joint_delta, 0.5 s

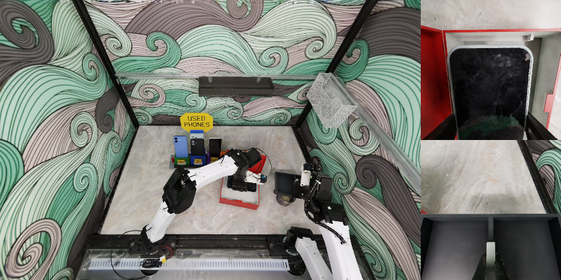R joints -8 37 36 -45 2 1, 220 -339 170, 70 -12 -71, -16 -99 1, 8. L joints -56 125 111 -63 3 43, 254 -99 108, 8 -22 -97, -98 17 -12, 73. Camera -120 60 894, 64 0 -77, 0 -100 1

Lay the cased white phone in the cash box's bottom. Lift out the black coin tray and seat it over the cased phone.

R501500503498501503492 L500494495501496497459
